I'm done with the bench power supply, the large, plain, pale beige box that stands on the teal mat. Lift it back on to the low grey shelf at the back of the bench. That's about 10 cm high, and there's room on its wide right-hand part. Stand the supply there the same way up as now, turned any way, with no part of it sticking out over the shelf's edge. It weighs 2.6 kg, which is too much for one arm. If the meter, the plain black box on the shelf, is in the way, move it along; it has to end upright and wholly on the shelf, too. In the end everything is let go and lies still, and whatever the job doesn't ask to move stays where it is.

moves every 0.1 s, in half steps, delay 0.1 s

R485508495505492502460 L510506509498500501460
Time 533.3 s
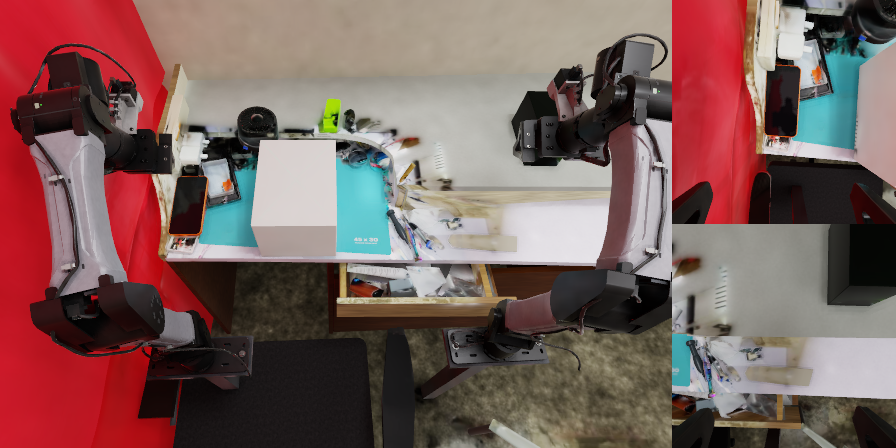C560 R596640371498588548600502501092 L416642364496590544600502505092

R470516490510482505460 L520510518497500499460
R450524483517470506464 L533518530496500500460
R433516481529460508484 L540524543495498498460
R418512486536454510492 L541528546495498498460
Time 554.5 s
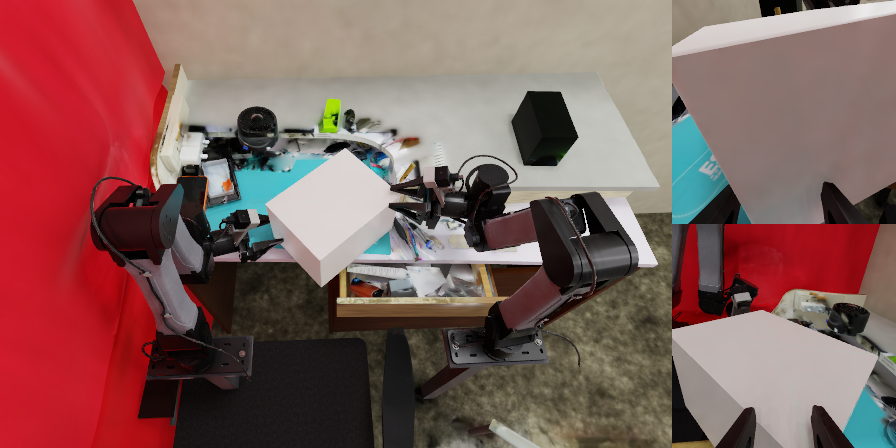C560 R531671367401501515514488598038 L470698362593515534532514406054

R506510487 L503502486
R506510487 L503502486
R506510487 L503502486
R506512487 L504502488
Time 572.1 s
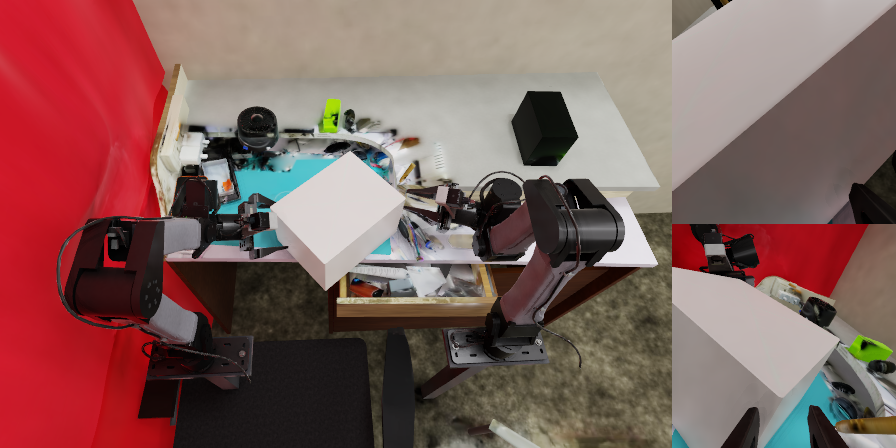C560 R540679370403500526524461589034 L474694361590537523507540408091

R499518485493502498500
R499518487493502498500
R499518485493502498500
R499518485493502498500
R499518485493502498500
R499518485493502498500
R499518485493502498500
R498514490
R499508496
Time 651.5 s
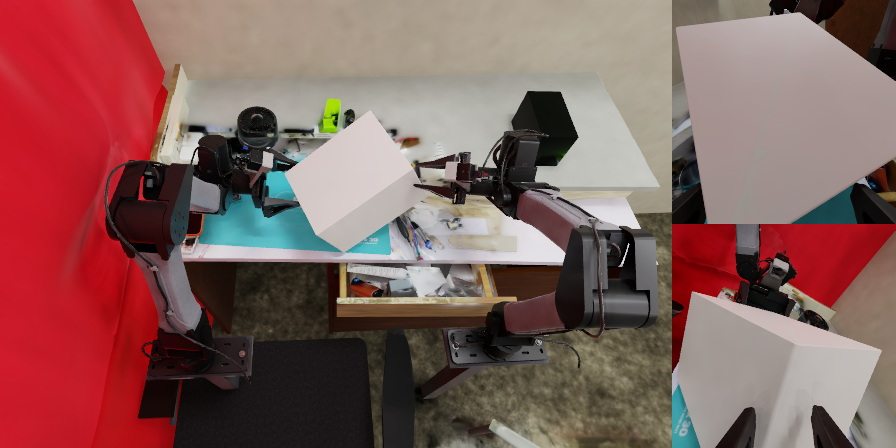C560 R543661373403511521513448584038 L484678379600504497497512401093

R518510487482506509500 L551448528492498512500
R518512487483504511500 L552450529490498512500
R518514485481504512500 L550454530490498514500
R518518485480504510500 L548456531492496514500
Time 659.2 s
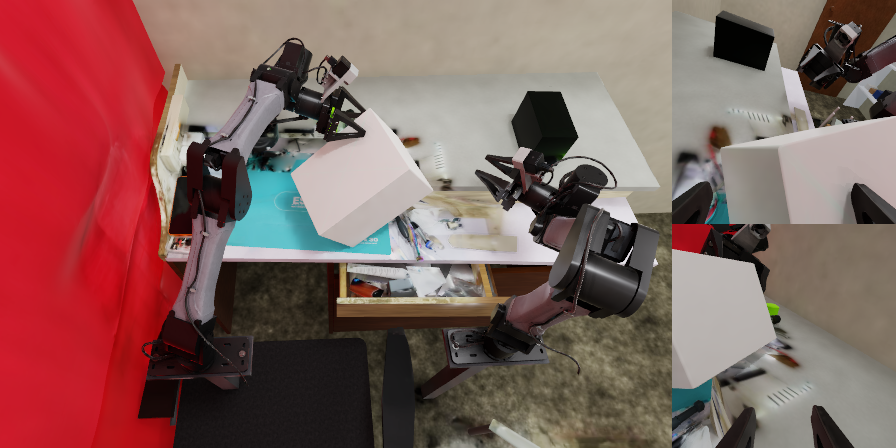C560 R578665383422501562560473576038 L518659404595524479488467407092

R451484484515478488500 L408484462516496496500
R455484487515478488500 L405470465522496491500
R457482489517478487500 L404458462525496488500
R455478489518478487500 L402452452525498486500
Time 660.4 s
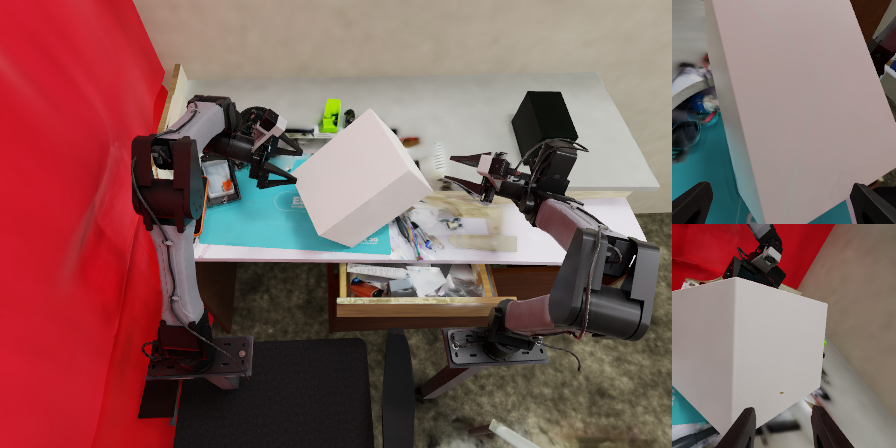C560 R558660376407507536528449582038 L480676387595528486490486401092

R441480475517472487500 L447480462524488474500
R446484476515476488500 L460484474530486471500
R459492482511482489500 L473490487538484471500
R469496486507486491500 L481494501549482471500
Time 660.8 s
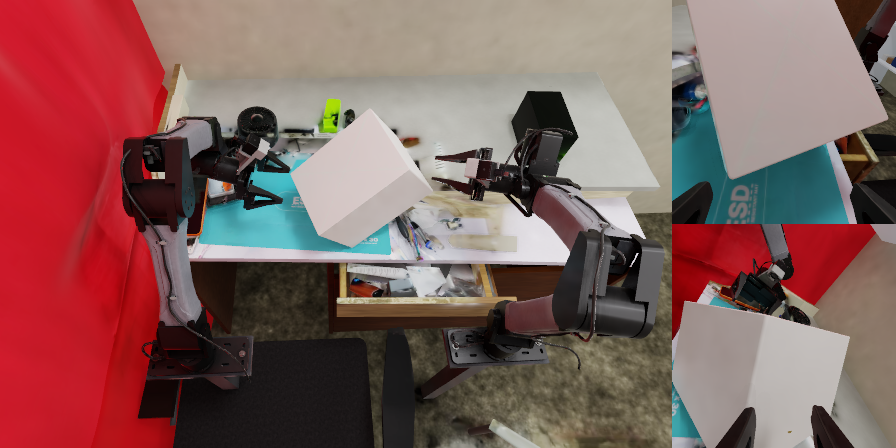C560 R550657373403510524514440579038 L474685380597523489490492401092

R481498495503492492500 L487498518554480469500
R489500498500494496500 L491500527554480469500
R492502501 L492480531545482472500
R493502503 L504464537538484475500
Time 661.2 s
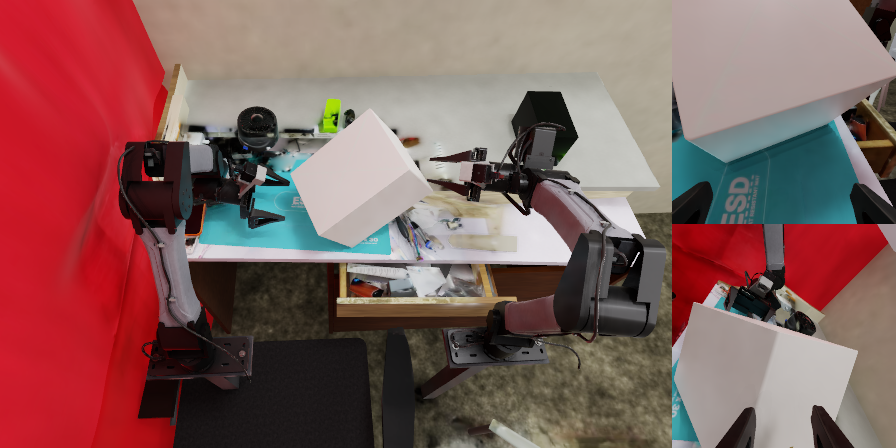C560 R548656372403511522510438578038 L474696378598517496494510401092

R493500503 L514448542532486477500
R493500505 L519446540527488477500
R493498505 L522444536523492476500
R493498505 L517440534521494477500
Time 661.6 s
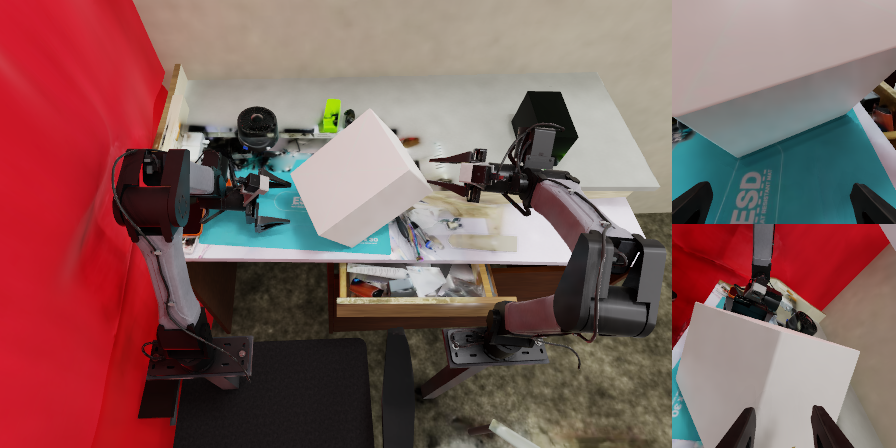C560 R548656371403512522510438578038 L477699381599515504501519402092

R493498505 L515436528520498480500
R493498505 L515436522521500481500
R494498507 L515444516518504485500
R494498507 L511460511513504489500
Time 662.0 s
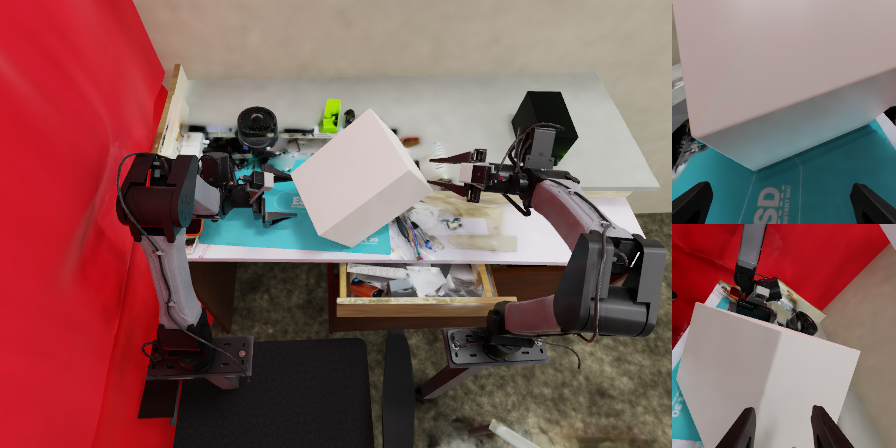C560 R548656372403512522510438578038 L480696384599509508506524403092

R493500505 L507468508512504491500
R494502502 L503474503508502493500
R494502502 L498480501504502494500
R495502504 L496480500505502496500
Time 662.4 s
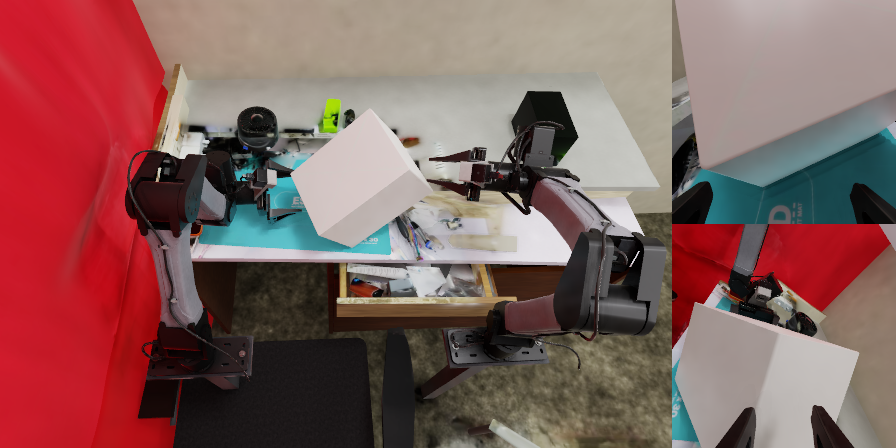C560 R548656372403512521510438578038 L482695385600506508506527404092

R495502504 L494480500
R494502502 L493484498
R495502504 L493486498
R495502504 L493486498
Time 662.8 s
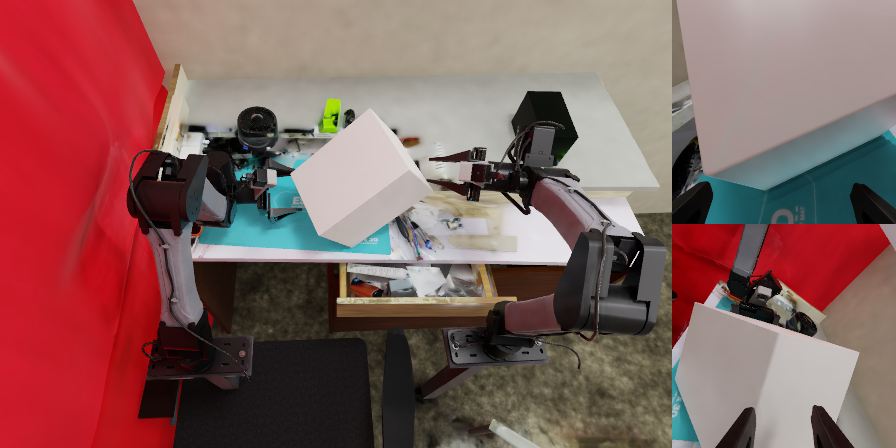C560 R548656372403512521510438578038 L482694385600505508506529404092

R494502502 L492488497
R495502504 L492488497
R495502504 L492488497
R494502502 L492488497
R494502502 L492488497
R494502502 L493488498
R496502501 L495488498
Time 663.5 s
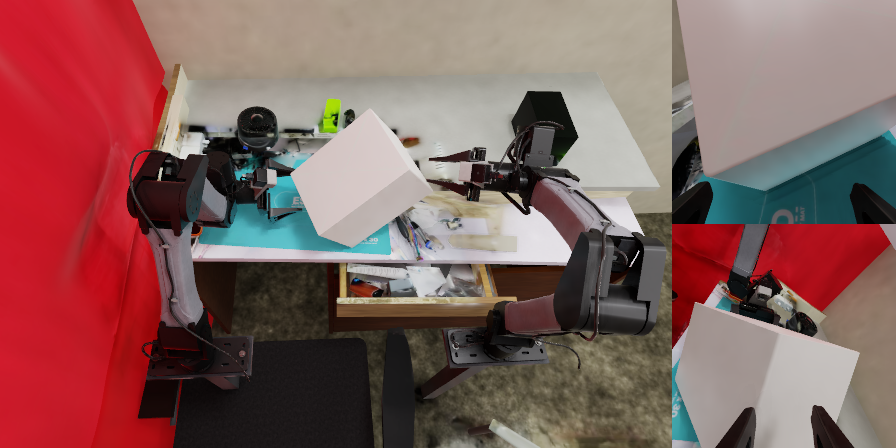C560 R548656372403512521510438578038 L482694385600505508506528404092

R496502501 L497488497
R497502503 L497488497
R497500503 L496490495
R497500503 L497488497
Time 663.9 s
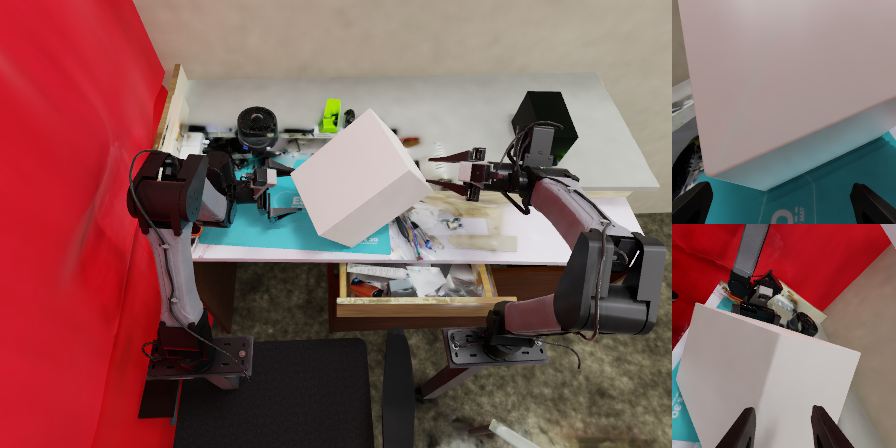C560 R548656372403512521509438578038 L482693385600505508506528404092

R497500503 L497490497
R497500503 L497490497
R497500503 L497490497
R497500503 L497490497
R493504503 L501486497
R486508503 L509482496
R482514503 L516478496501504497500
R482518503 L519474499504504499500
R485524501 L521474498504504499500
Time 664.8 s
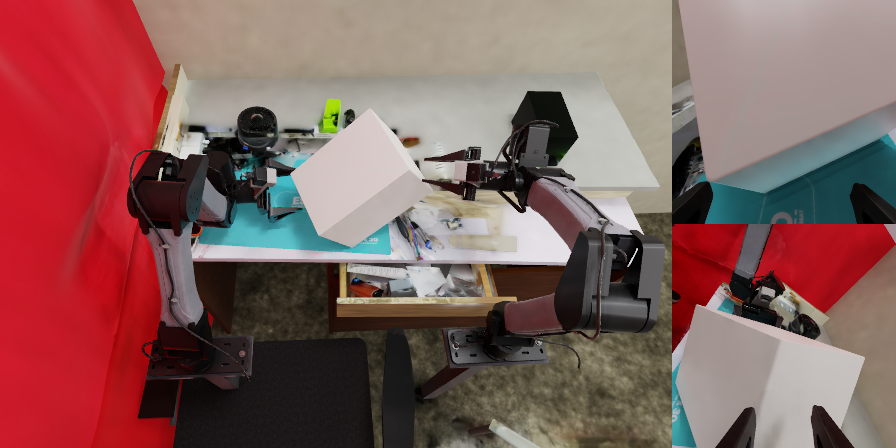C560 R545657372403513519508439579038 L483692385600505507505527404092

R493516503 L517478500
R493514503 L515476505506502498500
R490514502 L515472507507502497500
R489518500 L515474507508500499500
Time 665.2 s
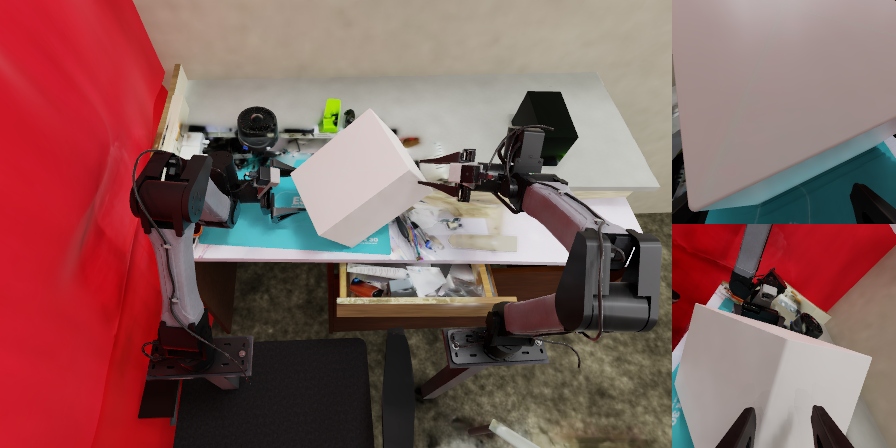C560 R543659372403513520508439579038 L485692384600504505504526404092

R492516501 L515476507506500500500
R493516503 L514476510506500500500
R494514502 L511476513506498500500
R497514499 L508476514506498500500
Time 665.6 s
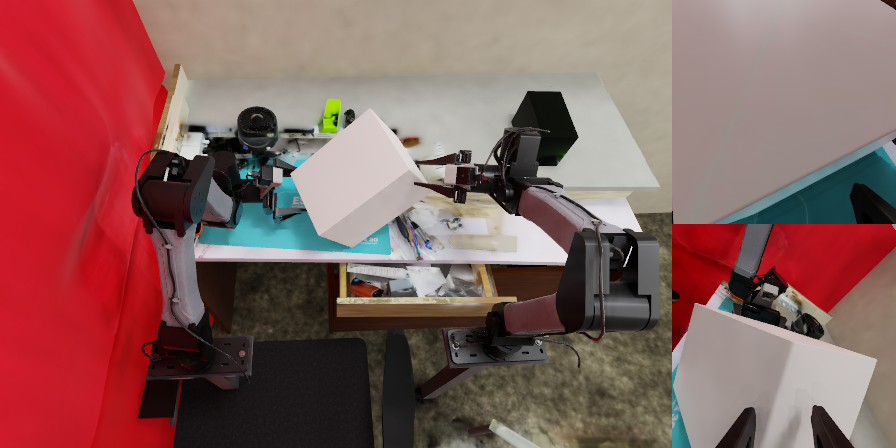C560 R542659372403512520508439579038 L486691383600504503502526404092

R500514500 L508476514506498500500
R500512500 L508476514506498500500
R500512500 L508478514506498500500
R500512500 L505478513506498500500
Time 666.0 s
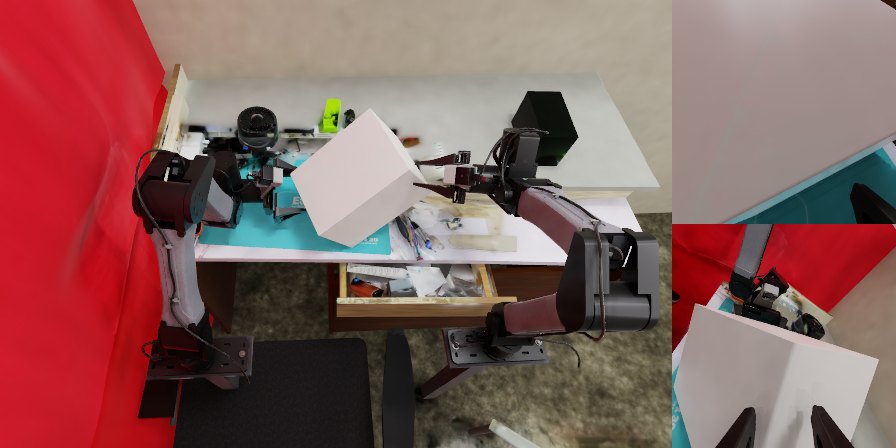C560 R542660372403512520508439579038 L486691383600504503502526404092

R500512500 L505478513506498500500
R500512500 L505478513506498500500
R500510500 L505478513506498500500
R500506500 L505478513506498500500
L504480511506498500500
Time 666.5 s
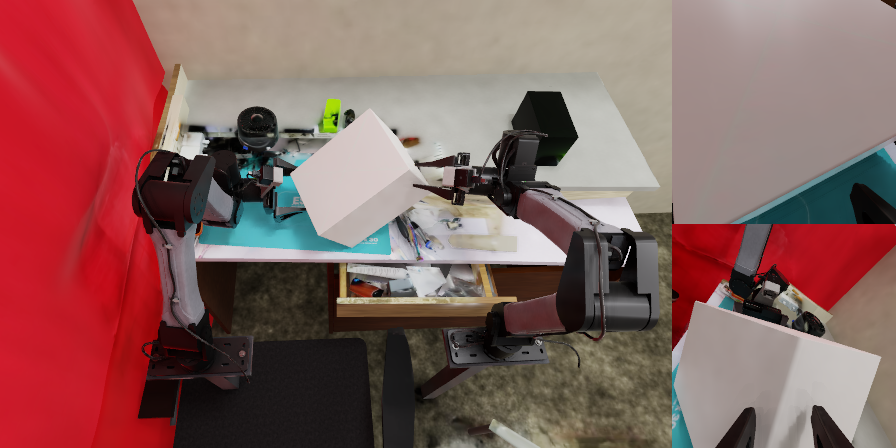C560 R542661372403512520509439579038 L487690384600504503502528404092

L504484509
L502492506
L501498504
hold
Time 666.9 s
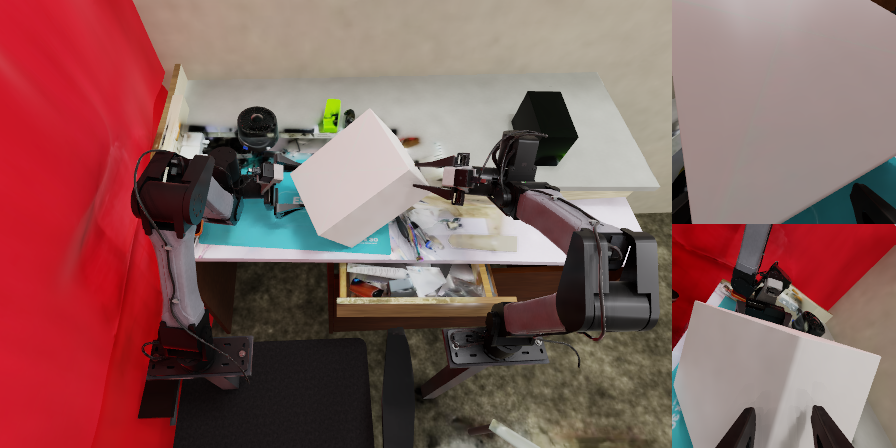C560 R542661372403512521509439579038 L487688385600503504502530405092

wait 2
R498502501501498497500 L506494504494496500500
R496502501 L509490507487496499500
R496500500500498496500 L515482505489498498500
R496498500 L519474504490502497500
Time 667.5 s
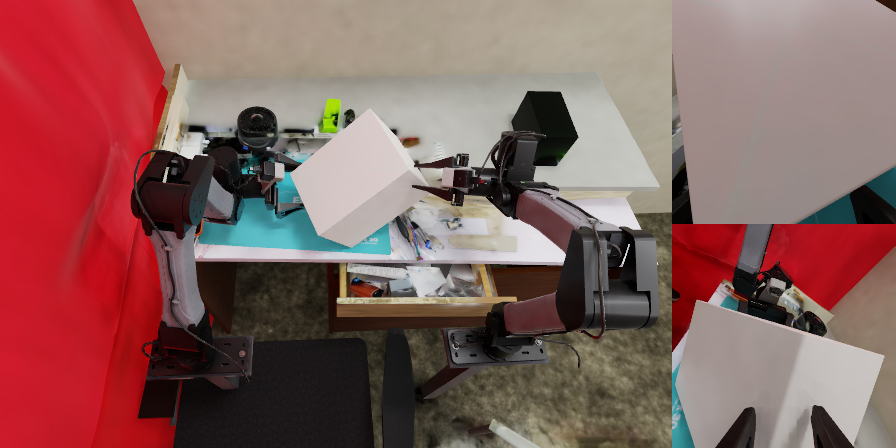C560 R541662372403513520508439579038 L487688385600504504503526403092

R498496505 L523464509499500496500
R502492510502502495500 L525454514505498496500
R505490513504504494500 L532450516510498494500
R505486513504504494500 L538446520514500492500
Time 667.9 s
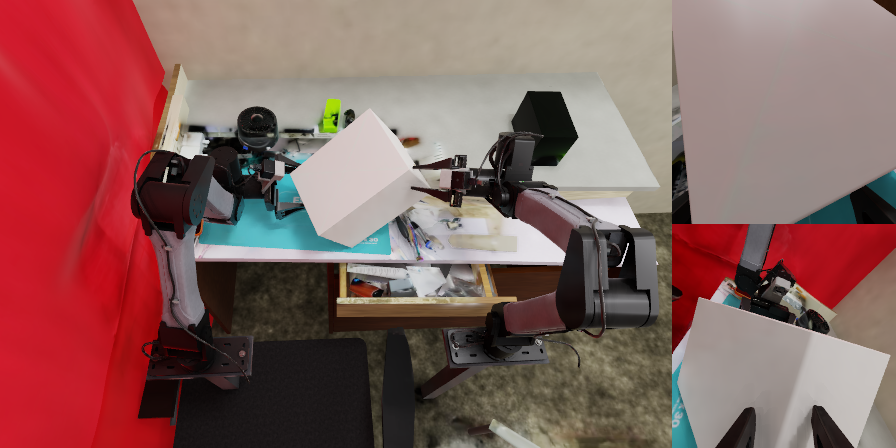C560 R541663372403514520507439579038 L487689385600504504503521402092

R506484515506504493500 L543442522518500491500
R506482517508506493500 L550440526522500491500
R506480517510506494500 L552440529526498490500
R506478517510504494500 L553442533528496489500
